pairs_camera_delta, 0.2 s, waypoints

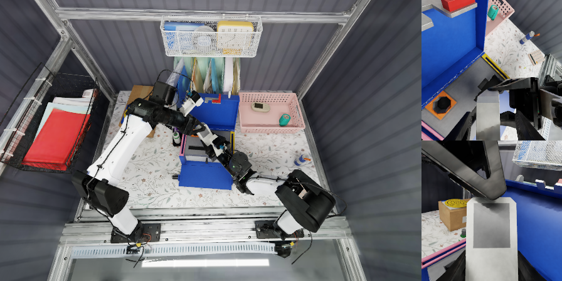R -13 -10 740, -63 -71 30, 77 -62 16, 50. L -46 -59 691, 73 16 67, 53 47 -70, 51. Camera 850, 1 -46 -89

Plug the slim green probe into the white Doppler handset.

R: position x=+0 y=-1 z=-3 rotation rx=+0.3 ry=-0.4 rz=+0.4 grip=-41 | L: position x=+5 y=+0 z=+12 rotation rx=-0.3 ry=-1.4 rz=-0.9 grip=-1
